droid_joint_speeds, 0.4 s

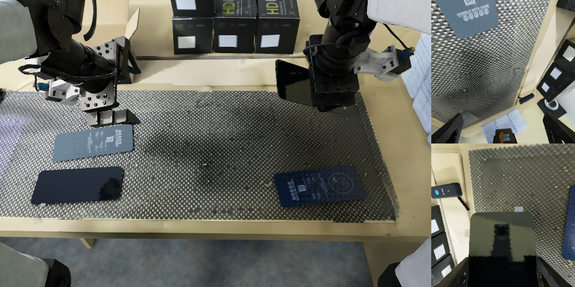R joints 12 95 75 -51 8 100, 368 -175 132, 34 -6 -94, -94 -2 -34, 73. L joints -2 84 61 -40 22 -95, 343 156 139, 40 -38 -83, 91 4 41, 92. Camera -90 2 559, 61 2 -79, 2 -100 -1

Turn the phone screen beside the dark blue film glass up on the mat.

[0.25, 0.72, 0.53, -0.44, 0.70, 0.17, 0.33, 0.12, 0.61, 0.72, -0.75, -0.57, -0.05, 0.03]
